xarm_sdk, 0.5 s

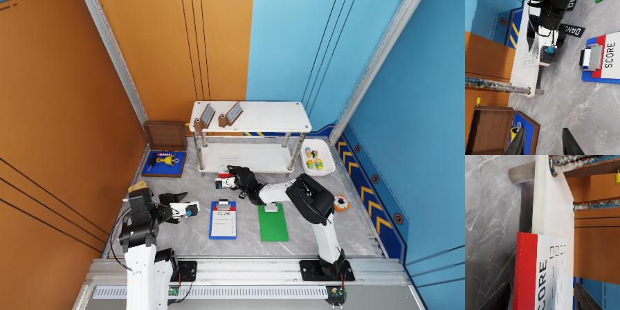R 423 78 72, 78 50 -38, 42 3 91, 60. L 205 243 204, 71 -50 -50, -64 -15 -76, 35. Camera -143 75 863, 65 -1 -76, -1 -100 1
right.set_servo_cartesian([422.7, 77.9, 71.5, 112.6, -10.7, 118.1])
right.set_gripper_position(535)
left.set_servo_cartesian([204.5, 242.6, 203.5, -123.3, -25.1, -109.4])
left.set_gripper_position(313)

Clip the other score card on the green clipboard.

right.set_servo_cartesian([424.7, 80.2, 97.5, 110.1, -10.4, 118.6])
right.set_gripper_position(529)
left.set_servo_cartesian([204.5, 242.6, 203.5, -123.2, -24.9, -109.4])
left.set_gripper_position(319)
